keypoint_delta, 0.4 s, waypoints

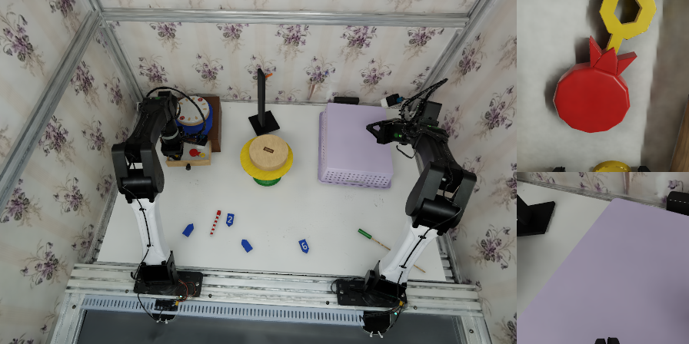R 375 795 636, -55 54 64, 83 30 47, 0. L -296 880 593, 0 100 1, 4 1 -100, 40. Camera 950, -1 86 50, 100 1 0

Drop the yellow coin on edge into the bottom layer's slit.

R500500500500500500500500500 L500502499499499502499501493
